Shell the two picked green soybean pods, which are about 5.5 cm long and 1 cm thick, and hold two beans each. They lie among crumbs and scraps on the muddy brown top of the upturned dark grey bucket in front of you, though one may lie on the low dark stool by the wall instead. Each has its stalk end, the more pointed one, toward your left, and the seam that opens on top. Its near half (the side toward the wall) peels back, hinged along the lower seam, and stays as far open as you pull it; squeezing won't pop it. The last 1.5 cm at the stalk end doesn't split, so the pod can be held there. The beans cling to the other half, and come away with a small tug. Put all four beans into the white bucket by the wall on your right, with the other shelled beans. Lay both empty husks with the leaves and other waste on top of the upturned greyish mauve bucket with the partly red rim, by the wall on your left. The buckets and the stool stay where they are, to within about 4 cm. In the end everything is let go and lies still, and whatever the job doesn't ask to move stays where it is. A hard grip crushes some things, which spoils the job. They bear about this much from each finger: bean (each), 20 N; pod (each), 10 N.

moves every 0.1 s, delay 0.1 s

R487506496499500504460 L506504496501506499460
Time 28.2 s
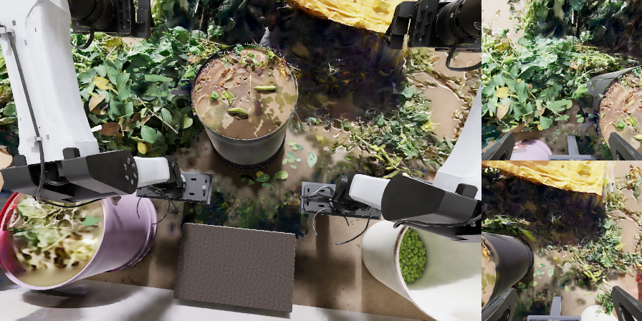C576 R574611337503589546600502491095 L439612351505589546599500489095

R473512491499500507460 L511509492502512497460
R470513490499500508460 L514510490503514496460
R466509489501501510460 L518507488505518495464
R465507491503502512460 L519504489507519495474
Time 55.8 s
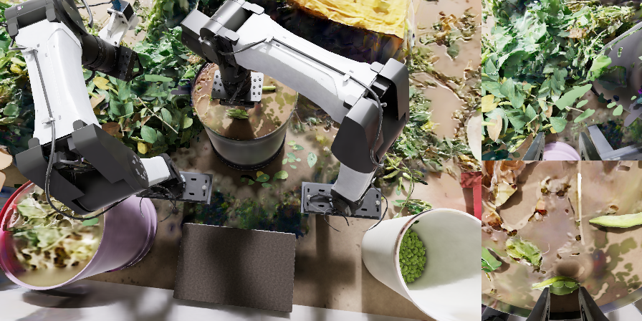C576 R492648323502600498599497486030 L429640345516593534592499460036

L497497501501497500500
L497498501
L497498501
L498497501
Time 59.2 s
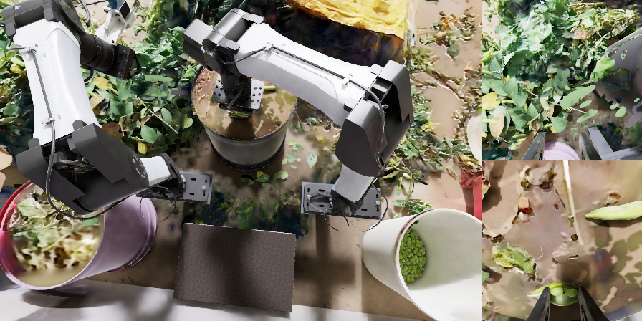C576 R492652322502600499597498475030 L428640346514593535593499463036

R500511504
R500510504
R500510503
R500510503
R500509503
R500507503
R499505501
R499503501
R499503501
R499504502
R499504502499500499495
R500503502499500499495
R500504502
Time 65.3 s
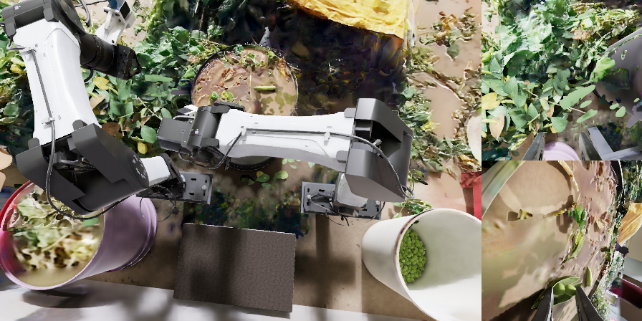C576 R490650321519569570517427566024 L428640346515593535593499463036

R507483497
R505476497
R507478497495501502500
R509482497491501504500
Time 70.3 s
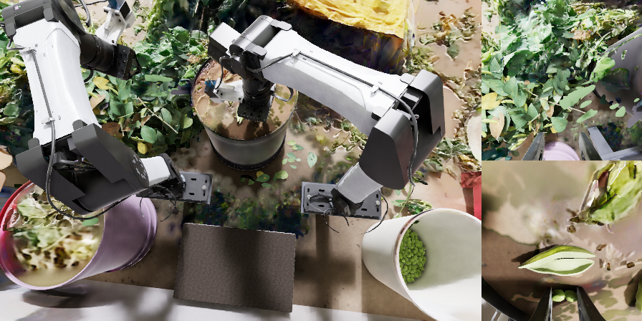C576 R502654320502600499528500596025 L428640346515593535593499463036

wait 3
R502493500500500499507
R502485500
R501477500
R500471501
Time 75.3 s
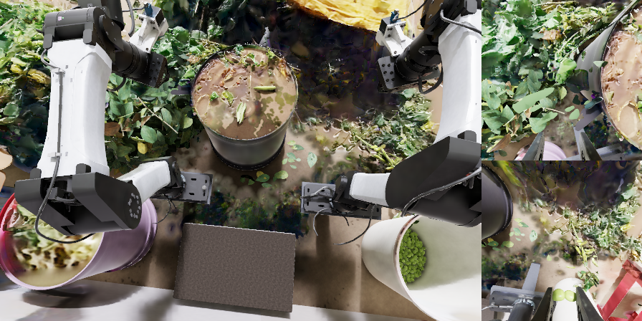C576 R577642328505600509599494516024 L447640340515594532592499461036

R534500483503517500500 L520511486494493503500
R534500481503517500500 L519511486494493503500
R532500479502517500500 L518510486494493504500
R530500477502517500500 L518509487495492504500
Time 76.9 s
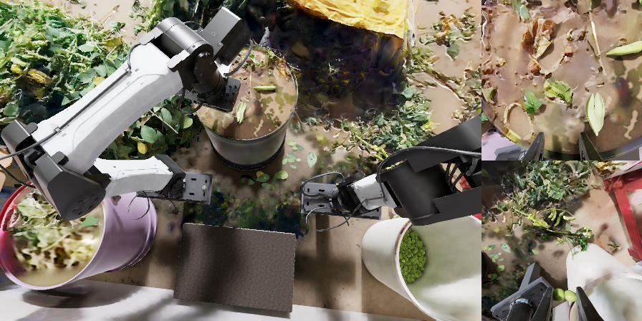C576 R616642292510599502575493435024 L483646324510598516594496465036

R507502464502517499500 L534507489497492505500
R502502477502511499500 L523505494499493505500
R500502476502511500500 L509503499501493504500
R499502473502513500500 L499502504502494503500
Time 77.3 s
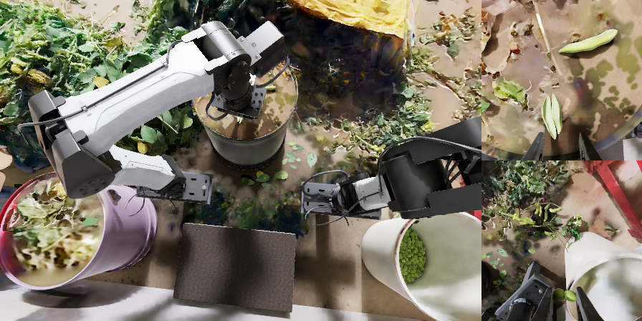C576 R619643280510600500562494422024 L494648319508599512594496467036

R497503464501517501500 L496501505502495503500
R494504462501518501500 L496501505502497504500
R490506463501517502500 L496501505503498504500
R488507463501517502500 L497501505502498503500
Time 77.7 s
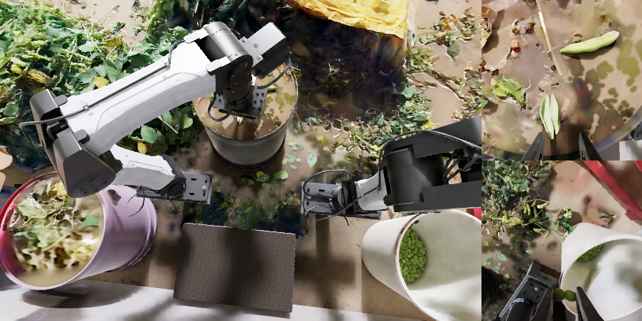C576 R619643268509600498546494411024 L495648319508599513595496470036

R486507464501518502500 L497502503501499503500
R484508465501518502500 L498501501
R481509467502518502500
R480510468502518502500
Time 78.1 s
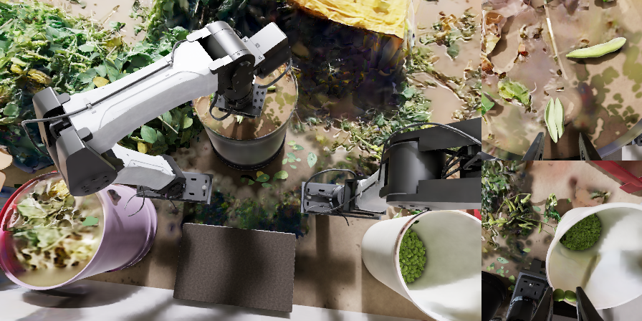C576 R616645255505600497526496403024 L494648320505599514596499472036

R478511470502517502500
R477511472502517501500
R484508483502511500500
R486507485502510500500
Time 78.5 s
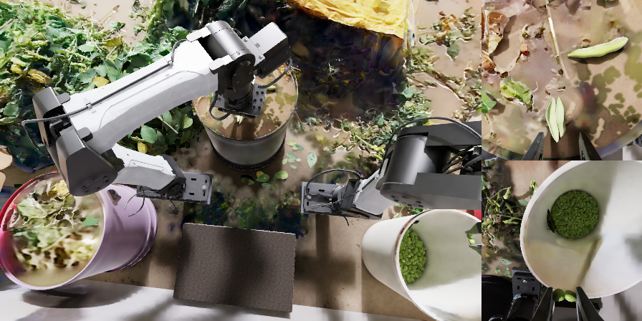C576 R609649244500600498505498400024 L494648320505599514596500472036

R488507487501509499500
R486509485501510500500
R489507491501506500500
R492506493501505499500
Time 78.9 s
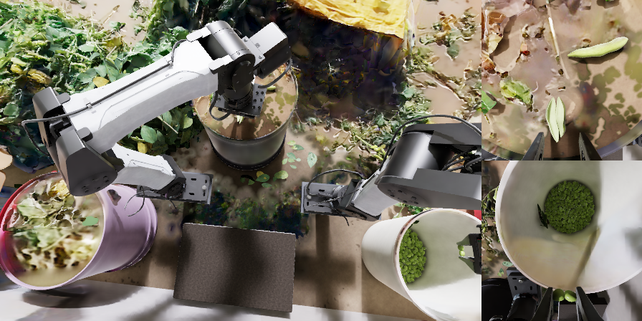C576 R605650239498600499493499400024 L494648320505599514596500472036

R492506494501504499500
R491507493501505500500
R492506494501505500500
R493506495501504500500
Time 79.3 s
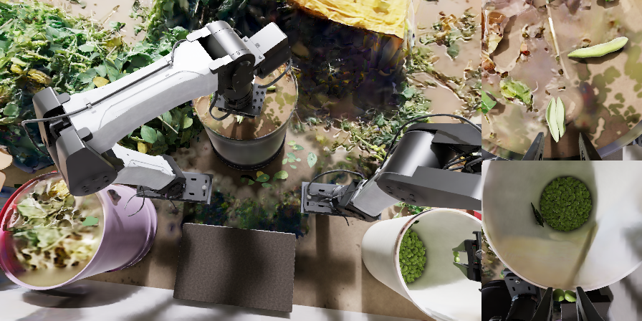C576 R603651236498600499487499401024 L494648320505599514596500472036

R493507495501504500500
R493507495502504500500
R494507496502503500500
R496506499
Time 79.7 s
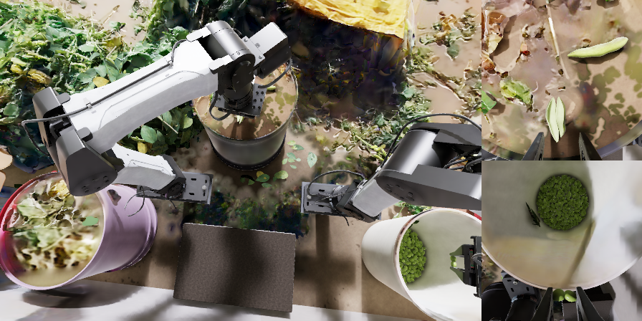C576 R602652234498600499482499402024 L494648320505599514596500472036

R498506502
R498505503
R498505503
R498505503
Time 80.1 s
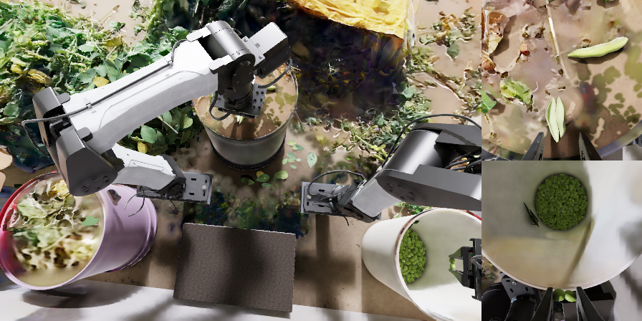C576 R601652233498600499481499402024 L494648320505599514596500472036

R499504503
R500502502
hold
hold
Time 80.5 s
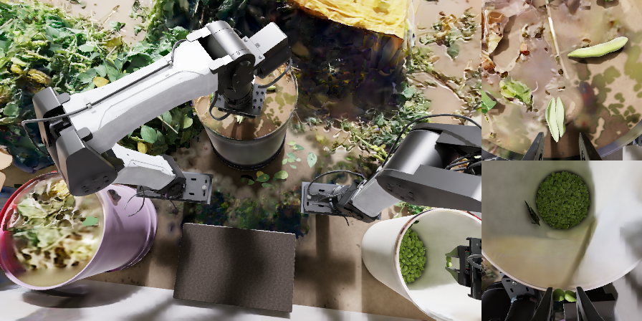C576 R601654234497600501482500402024 L494648320505599514596500472036

hold
hold
R502512499 L498502505
R504525498 L496503509500502500500
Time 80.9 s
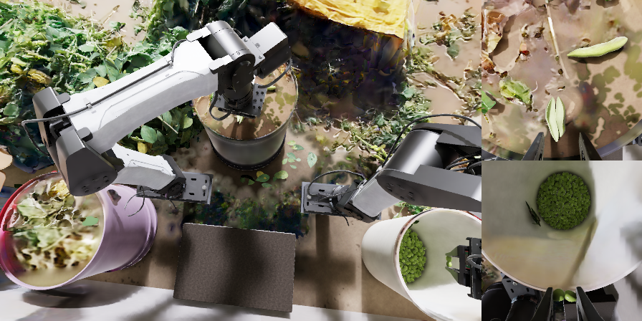C576 R601654234498600501482501402024 L494648320505599514596499472036

R506535497 L496507510
R509538495 L496510509
R511539493498499499500 L498514505
R512539493498499498500 L498517503
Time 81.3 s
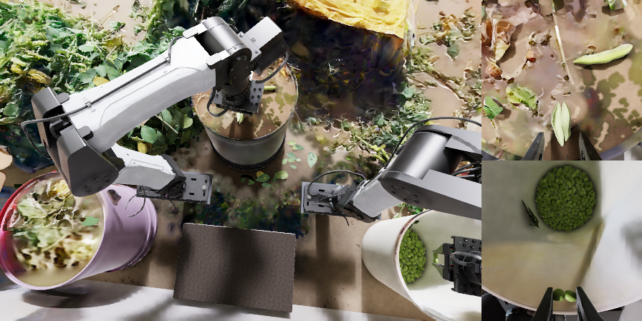C576 R600664234496600503482502402024 L493648323505599514596499471036

R511538493497499498500 L498518502
R511538493497500498500 L498518501
R510537494497500498500 L498518501
R509537494497500498500 L498518501
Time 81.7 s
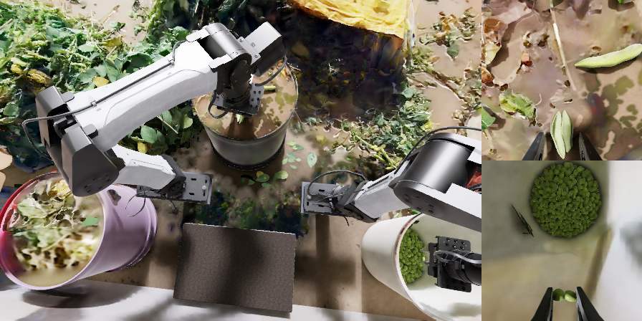C576 R601677234496600503482502402024 L492652323505599514595499470036

R508536495497499498500 L498513501
R508536495497499498500 L498510501
R508536495497499498500 L498508501
R508536495497500498500 L497507501
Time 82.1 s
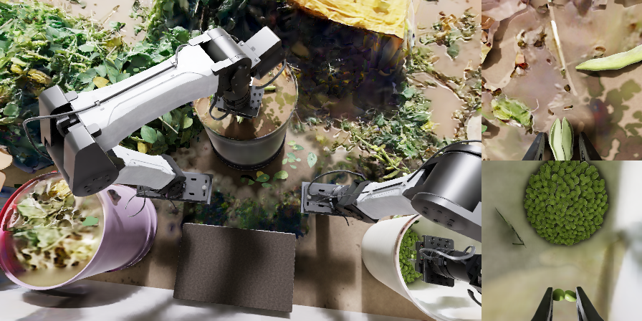C576 R601689234496600503482502402024 L493654323505599514595499470036

R508535495497500498500 L496508500499500501484
R508534495497500498500 L496508500499500501484
R508534495497499498500 L497498500499500501491
R508534495498499498500 L498489499
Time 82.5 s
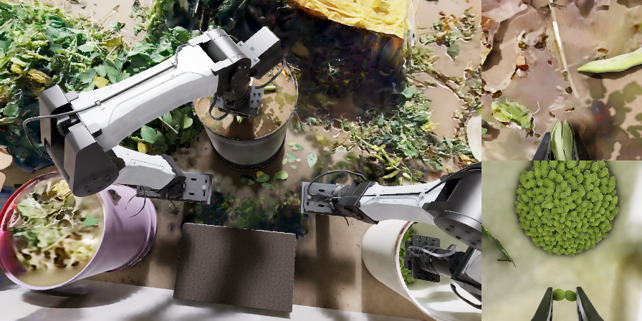C576 R601700234496600503482502402024 L492654323505599514595499470023

R507535496498499498500 L498481499
R507535496498500498500 L500473501
R506533497498500498500 L499472500
R507529496497499498500 L497476499
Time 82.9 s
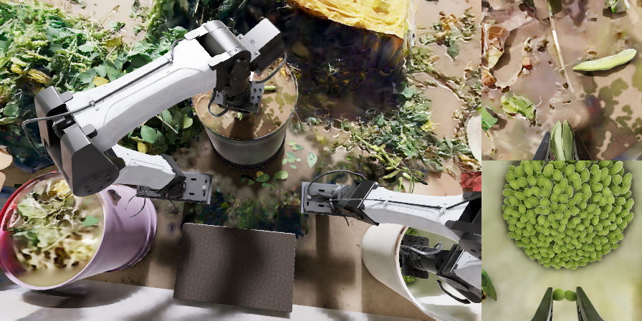C576 R601711234496600503482502402024 L493649324507599515595498470023

R507525496497499498500 L496482497
R506516497 L496488497
R504514498 L497493498
R503513499 L497496499
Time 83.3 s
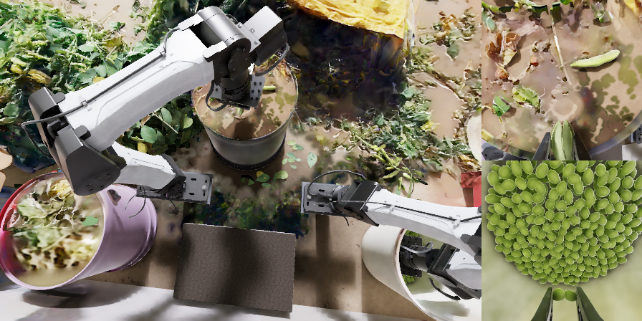C576 R602717233498600501482501402024 L493644324506599515595498470023

R501514501 L498497500
R499514502 L499496500
R500513501 L500496500
R500513501 L500497501
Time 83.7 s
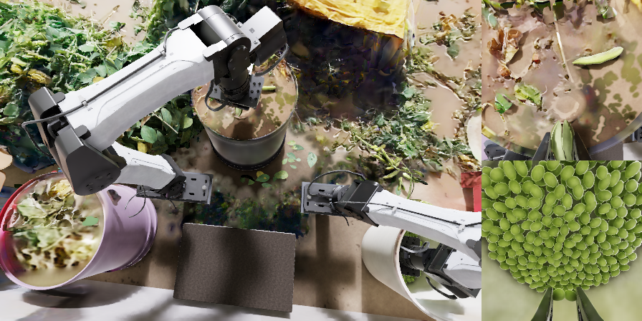C576 R603720232498600500482500402024 L492644323505599514595499470023

R500513502 L500498501
R500509502
R500506501
R500504501
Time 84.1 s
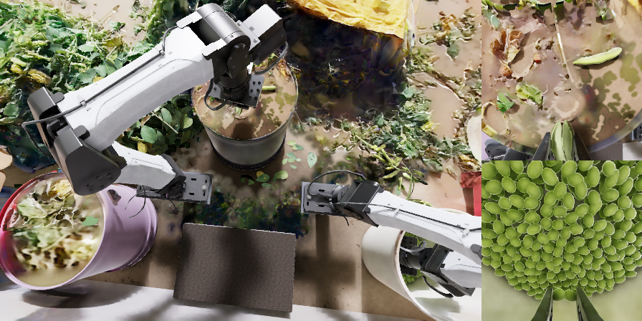C576 R603723233498600500482500402024 L492643323505599514595499470023

R500504502
R499504502
R499504502
R499503502
